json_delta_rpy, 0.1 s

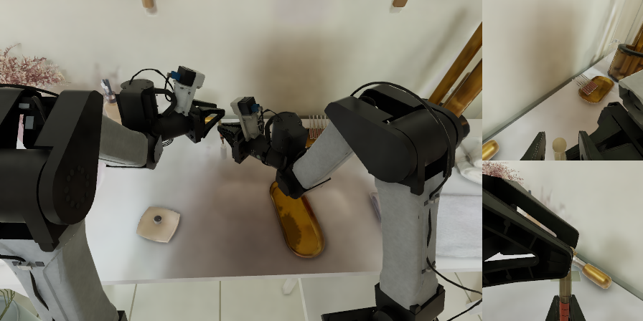R 445 23 108, 70 72 -6, 72 -70 0, 9. L 451 37 159, 50 -86 -14, -85 -51 14, 30. Camera -45 57 558, 64 -11 -76, -13 -99 4

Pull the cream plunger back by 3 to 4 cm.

{"right": {"grip": 0.00}, "left": {"grip": 0.32}}
